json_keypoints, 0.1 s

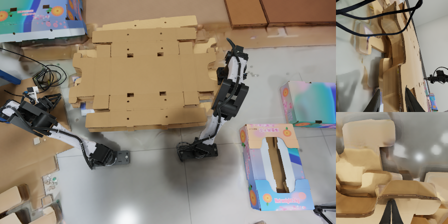R 350 -385 104, 8 5 -100, -100 1 -8, 0. L 328 482 100, 73 -63 -27, -6 -45 89, 33. Camera -151 -29 1017, 36 -6 -93, -8 -100 3
{"right": {"points": [340.9, -390.3, 223.4, 359.9, -384.9, 104.6, 339.9, -384.8, 103.1]}, "left": {"points": [241.4, 558.3, 132.1, 326.8, 470.5, 123.0, 330.1, 494.3, 76.2]}}

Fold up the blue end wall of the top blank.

{"right": {"points": [344.9, -401.9, 220.7, 362.1, -399.0, 101.5, 342.1, -398.8, 100.3]}, "left": {"points": [241.4, 558.3, 132.3, 326.9, 470.7, 123.0, 330.2, 494.3, 76.7]}}
